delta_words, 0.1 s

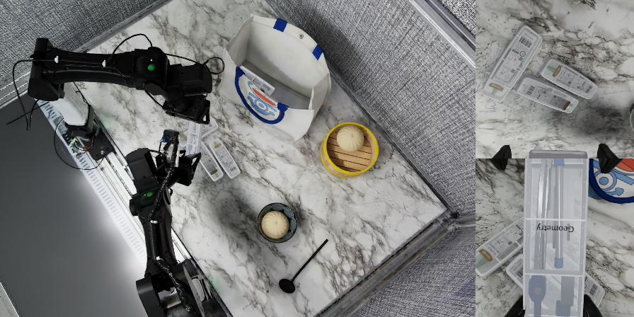R -130 1030 285, 49 57 66, 87 -33 -35, 36. L -112 980 378, 29 95 -11, 88 -31 -36, 62. Camera 1167, 0 97 26, 100 0 0

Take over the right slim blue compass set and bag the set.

R right 0 close 6 L away 1 tipaway 0 close 6
